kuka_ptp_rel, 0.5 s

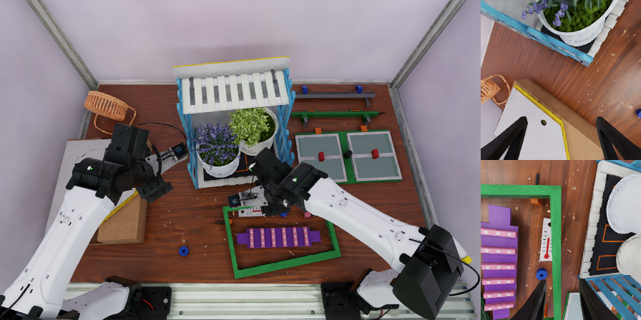R joints 44 93 72 -53 -1 -57, 249 -54 120, 20 21 -96, 95 18 24, 39. L joints -15 75 71 -59 0 45, 300 223 192, 42 -11 -90, -80 -51 -31, 83. Camera 9 11 875, 42 0 -91, -2 -100 -1

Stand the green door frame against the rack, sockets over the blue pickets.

R: PTP_REL {A1 0.06, A2 0.26, A3 0.35, A4 -0.18, A5 0.26, A6 0.49}
R: GRIP(39.7)
L: PTP_REL {A1 3.43, A2 3.24, A3 2.74, A4 -0.97, A5 0.00, A6 1.98}
L: GRIP(84.1)
